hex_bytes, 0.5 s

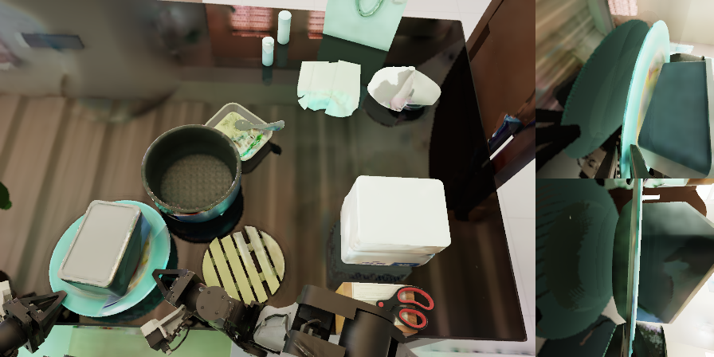R -199 852 200, -84 22 50, -19 -98 11, 7. L -394 870 157, 53 46 71, 17 -88 44, 13. Camera 903, 2 90 44, 100 -2 0

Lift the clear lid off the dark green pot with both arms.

80280A8047F27FE8097F98058128057EA808806B32
